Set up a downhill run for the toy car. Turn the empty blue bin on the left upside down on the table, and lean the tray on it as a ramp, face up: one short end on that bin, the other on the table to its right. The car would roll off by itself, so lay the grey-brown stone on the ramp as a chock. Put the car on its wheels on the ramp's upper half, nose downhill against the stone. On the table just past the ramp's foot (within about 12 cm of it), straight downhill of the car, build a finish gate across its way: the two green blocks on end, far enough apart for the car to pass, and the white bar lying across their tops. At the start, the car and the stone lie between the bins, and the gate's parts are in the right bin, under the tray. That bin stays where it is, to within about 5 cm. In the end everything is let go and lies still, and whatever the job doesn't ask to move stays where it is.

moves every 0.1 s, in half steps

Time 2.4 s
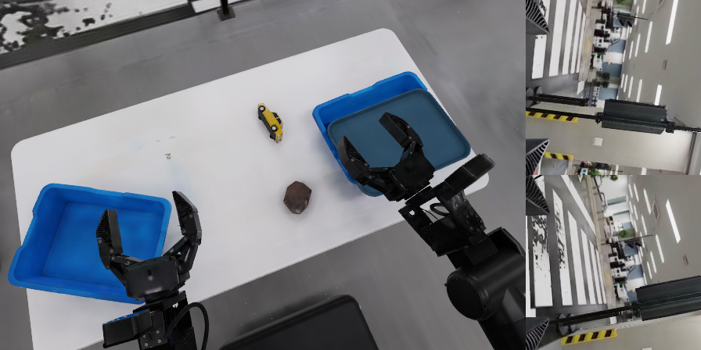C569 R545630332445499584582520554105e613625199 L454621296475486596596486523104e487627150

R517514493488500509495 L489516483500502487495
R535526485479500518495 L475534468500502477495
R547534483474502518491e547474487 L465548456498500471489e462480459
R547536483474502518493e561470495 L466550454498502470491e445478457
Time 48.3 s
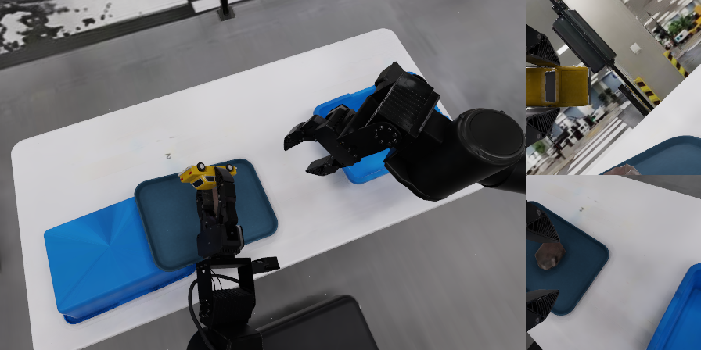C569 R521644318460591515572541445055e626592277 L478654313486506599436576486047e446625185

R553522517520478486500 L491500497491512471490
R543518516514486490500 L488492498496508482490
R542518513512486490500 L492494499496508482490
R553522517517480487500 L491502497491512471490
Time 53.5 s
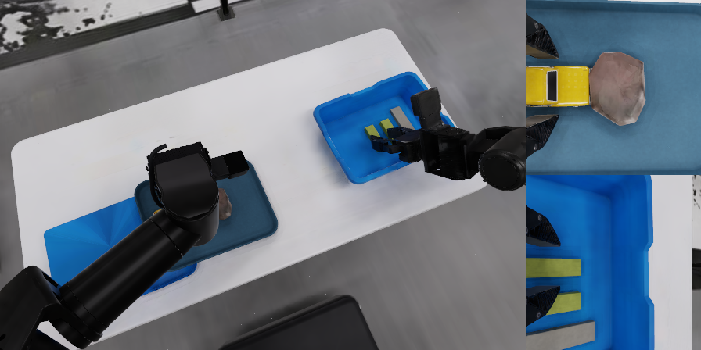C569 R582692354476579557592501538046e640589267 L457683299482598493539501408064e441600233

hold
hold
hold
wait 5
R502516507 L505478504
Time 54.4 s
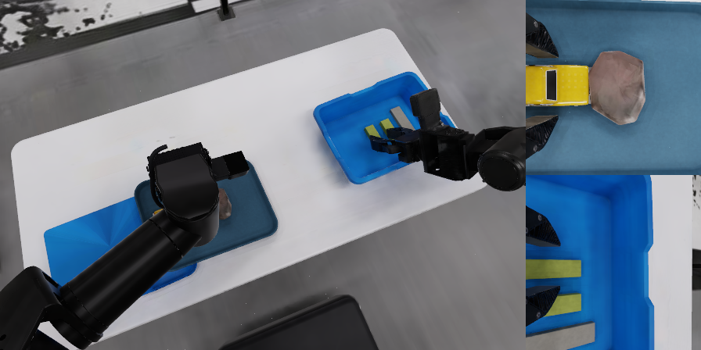C569 R582693355476579557592501539046e640589267 L457683298482598492539500408065e441599233

R502532511 L512458507
R502538513 L513440511503502499500
R500536513 L512436507505502498500
R499520508501500498460 L497432497510506491500
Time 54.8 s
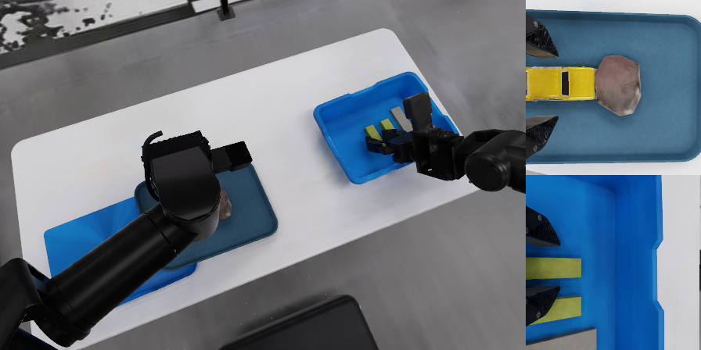C569 R581699357476578557592500539041e636593268 L460672299485599494538500407065e437595233

R501506503501500498460 L488430487514510486500e430462458
R503502499498500499465 L487452489512506490500e446468468
R501504496498500499477 L489450490514508490500
R501504496498500499477 L485444477514512484500
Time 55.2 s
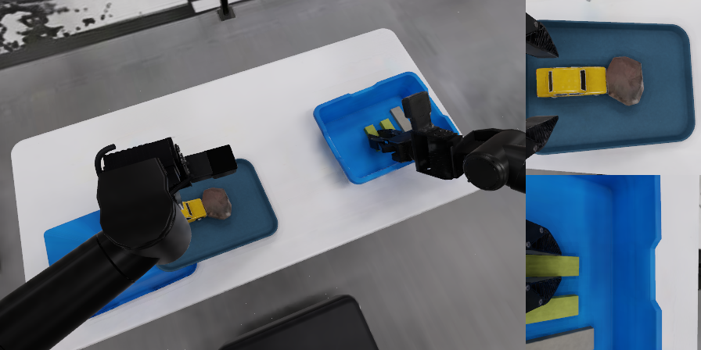C569 R581699358476578557592500539024e635593268 L456662295494600503533505406065e426589224

R501504496498500499477 L477448481514508486500
R501480496 L482442479516510485500
R501454496 L480430472520514480500
R499426497 L467418469523514478500
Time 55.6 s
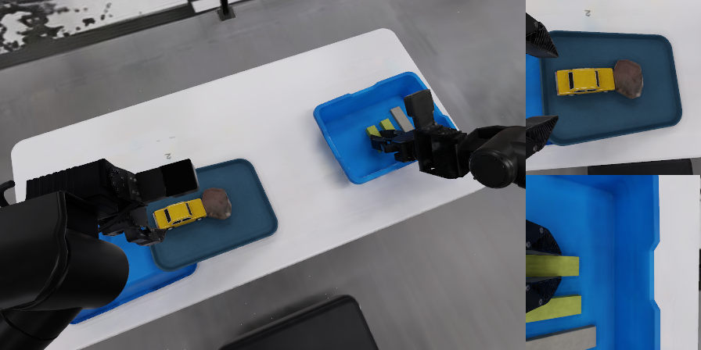C569 R581694356477580556592500539024e638590268 L451649290508599515526513404065e415585206

R495410496 L470418470523514478500
R493418489 L476438479519510483500
R493432491 L483460488512506490500
R495446492 L491476488506504494500
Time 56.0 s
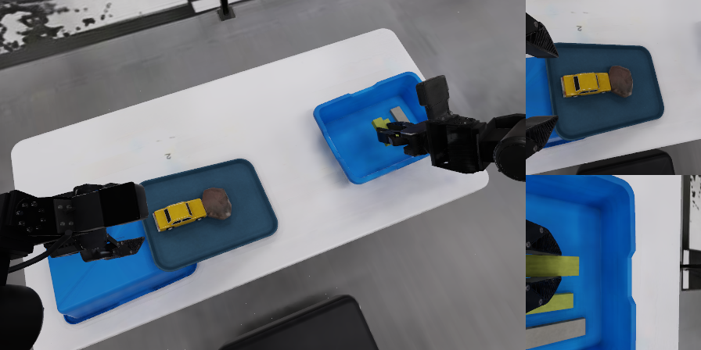C569 R580681353476579556592500539024e644582266 L447638286520595525521520404065e409580190

R495454496 L492480493506502496500
R497468501 L496486494
R498474499 L499494497
R501476498
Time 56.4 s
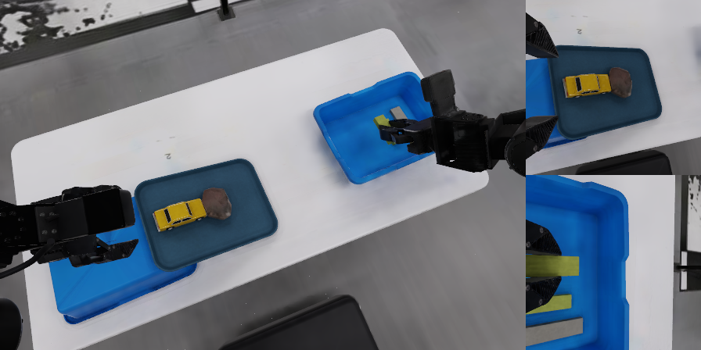C569 R580675352476579556592500539024e646579265 L446636284521594526521522405065e408578187

R501476503
R499478502
R501480503
R500480500
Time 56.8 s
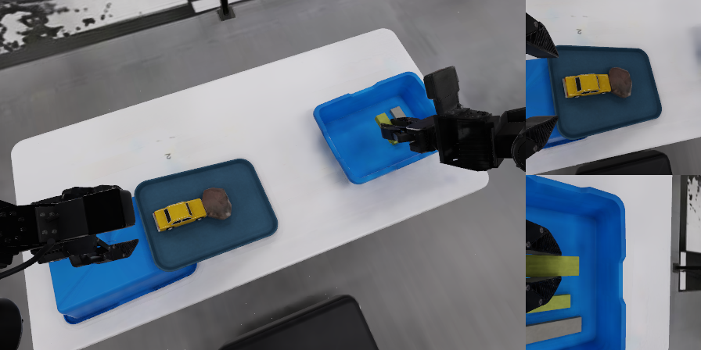C569 R579672351476579556592500539024e647577265 L446636285521594526521522405065e408578187

R502478501
R501484503
R502490505
R501494504
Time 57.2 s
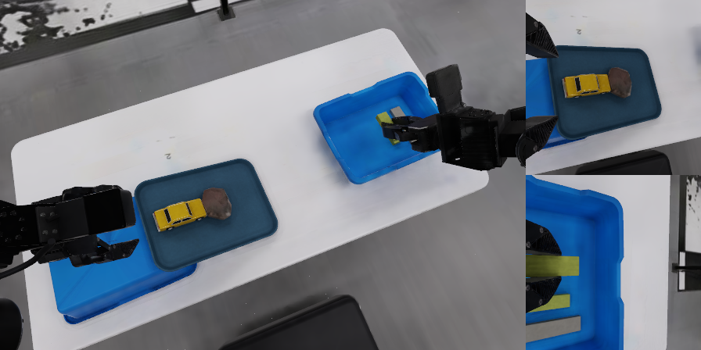C569 R579670351476579556592500539024e647576264 L446636285521594526521522405065e408578187

R501494504
R501496504
hold
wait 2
R481498495503490492490
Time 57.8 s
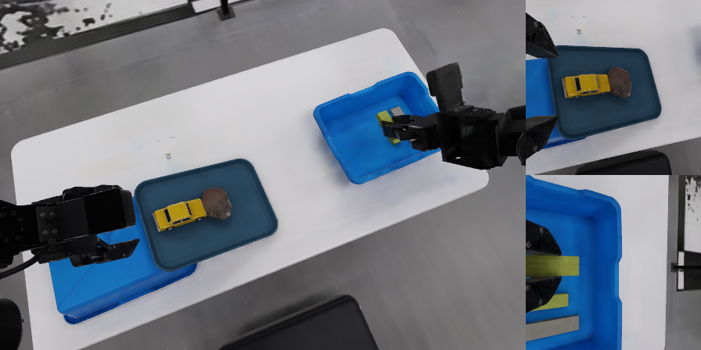C569 R579670351477579557592498540024e647576265 L446636285521594526521522405065e408578187

R459496490507480488490
R436494483507474486490
R437498481507472481490
R438496484509472482490
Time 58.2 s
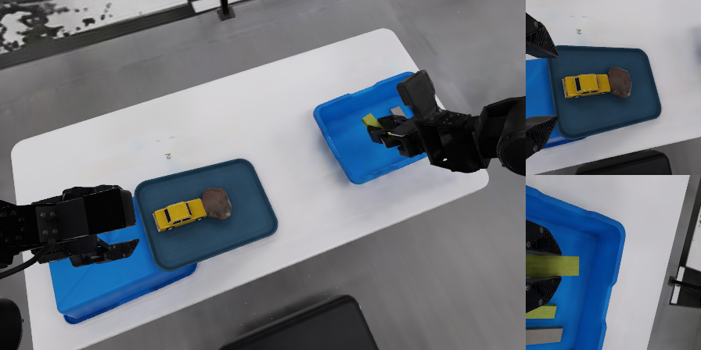C569 R569669349477579557582485555025e644579268 L446636285521594526521522405065e408578187

R442494485508474484490
R464498489506474483490
R482498496508474484490
R496500499511462474490
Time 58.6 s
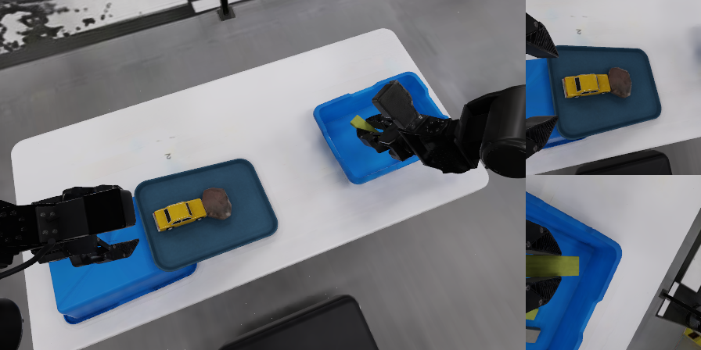C569 R564668347476578557566470569025e641580271 L446636285521594526521522405065e408578187

R496502494513450464490
R493500495518436456490
R491502495521426448490
R493504489522424444490
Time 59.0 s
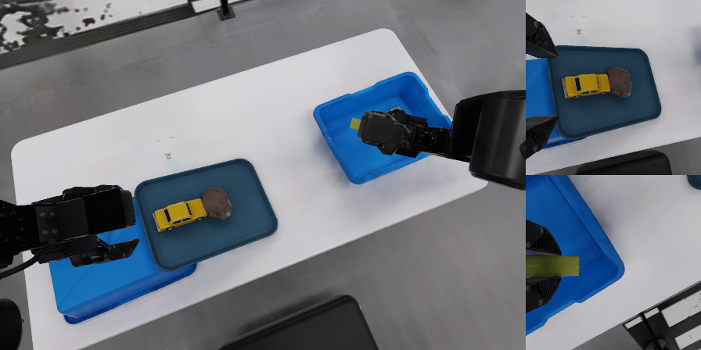C569 R564668348476578558513444581025e640578273 L446636285521594526521522405065e408578187

R493504489521426448490
R497508486510454467490e503496499
R502508490510454465490e506496496
R498504495519434454490
